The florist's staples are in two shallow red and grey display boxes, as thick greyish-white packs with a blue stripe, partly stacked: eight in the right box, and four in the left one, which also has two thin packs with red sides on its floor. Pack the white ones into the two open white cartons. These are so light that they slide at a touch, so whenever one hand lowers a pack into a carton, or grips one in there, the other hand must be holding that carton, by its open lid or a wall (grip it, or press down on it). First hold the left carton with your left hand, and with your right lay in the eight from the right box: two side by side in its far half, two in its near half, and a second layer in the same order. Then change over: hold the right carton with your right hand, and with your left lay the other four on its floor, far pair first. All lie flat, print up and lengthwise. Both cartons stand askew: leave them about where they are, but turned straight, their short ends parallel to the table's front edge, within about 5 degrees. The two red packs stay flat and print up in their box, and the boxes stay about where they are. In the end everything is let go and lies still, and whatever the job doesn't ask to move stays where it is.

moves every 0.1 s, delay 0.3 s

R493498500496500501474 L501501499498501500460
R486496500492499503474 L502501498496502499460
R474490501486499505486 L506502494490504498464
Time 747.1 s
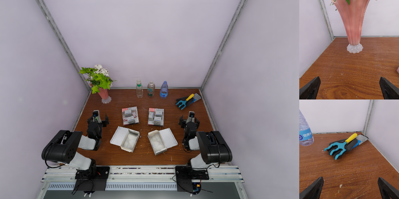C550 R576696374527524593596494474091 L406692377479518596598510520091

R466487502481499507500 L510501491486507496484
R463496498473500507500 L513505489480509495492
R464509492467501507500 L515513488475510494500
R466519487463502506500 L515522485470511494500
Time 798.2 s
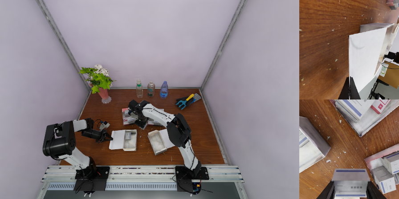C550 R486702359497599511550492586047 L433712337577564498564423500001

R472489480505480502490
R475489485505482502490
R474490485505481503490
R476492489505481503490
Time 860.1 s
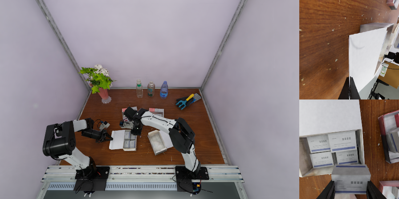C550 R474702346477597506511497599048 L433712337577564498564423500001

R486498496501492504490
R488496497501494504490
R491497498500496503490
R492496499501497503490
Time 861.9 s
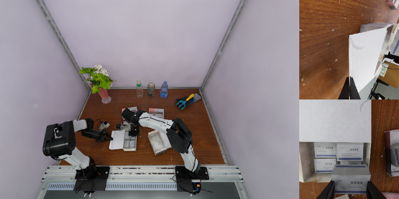C550 R469702344474596504499496600048 L433712337577564498564423500001

R502512501499501497500
R502512501499501497500
R502510501
R502506502
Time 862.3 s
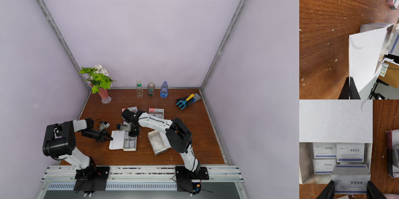C550 R469705344475597503499497600048 L433712337577564498564423500001

R501503502
R502503502
R502503501
R502503501
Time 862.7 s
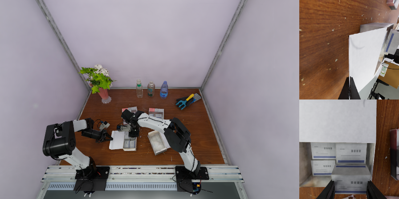C550 R469706344476597502499497600048 L433712337577564498564423500001

R502503501
R502503501
R502503501
R502502501
R502501501
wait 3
R504502499500500498500
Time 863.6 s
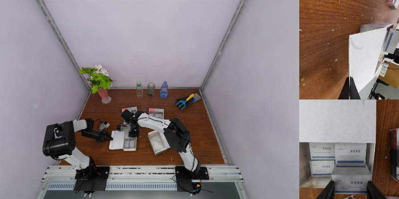C550 R469707345477597503499497600048 L433712337577564498564423500001

R507502499500500496500
R508504499500500496500
R509506498499500495500
R506510498499500496500
R505515498498499496500
R503517498497499496500
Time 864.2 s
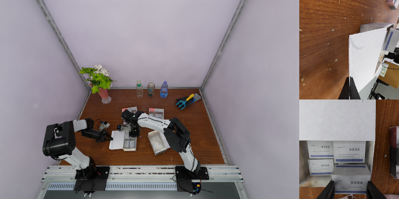C550 R470707345478598504500496600048 L433712337577564498564423500001

R501518498497499497500
R501513498498499498500
R501509498
R501504497498499499514
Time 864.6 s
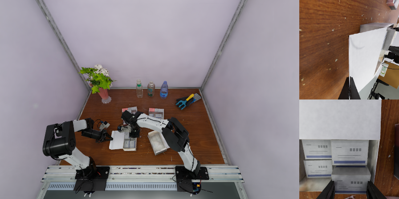C550 R470711345481598503500497600048 L433712337577564498564423500001

R501504497498499499512
R501503497498499499507
R501503498
R501502498
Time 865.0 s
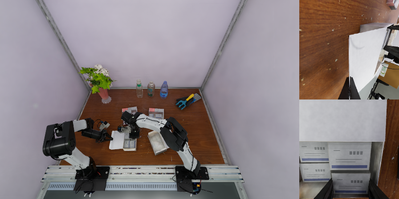C550 R470713345482598502500498600060 L433712337577564498564423500001

R501502498
R501496499500500500500
R501490500501500501500
R501479500503499503500
R500468500504499505500
R504454505504500505500
R507441510503500504500
R514446521503500503505
R523459531502501503505
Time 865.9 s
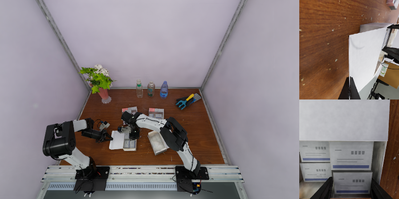C550 R471711345482598502499498600060 L433712337577564498564423501001

R531475530
R532484530500500500500
R527485529
R523485529501498502500
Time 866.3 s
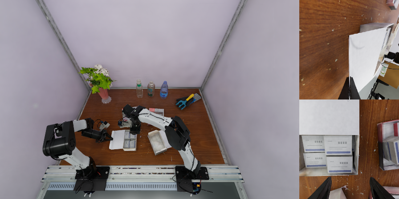C550 R474702352480598504501496600064 L433712337577564498564423501001

R524489532
R525493533
R525498532
R526501531498498500500
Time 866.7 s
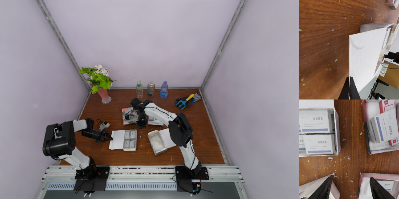C550 R485700363482598505504496600064 L433712337577564498564423501001

R526500531
R525499530
R524504527499498500500
R521508522
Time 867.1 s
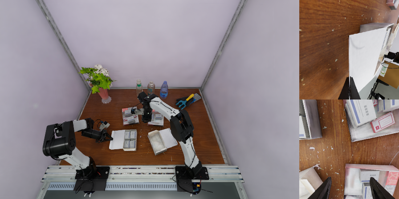C550 R493701374482598505505496600064 L433712337577564498564423500001

R516511517
R511509513
R506508511
R502506509
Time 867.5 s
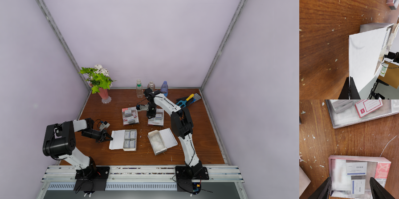C550 R501704383483598504505497600064 L433712337577564498564423500001

R500505507
R500506506
R502508504
R503510503499500501500
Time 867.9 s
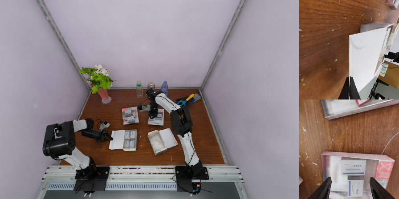C550 R504708386484599503504498600064 L433712337577564498564423500001

R504512502
R503511501
R503508500
R502504500
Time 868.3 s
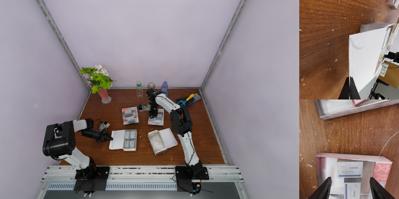C550 R504709387483599504504497600064 L433712337577564498564423500001

R502502500
R502502499
R502502499
R503502499
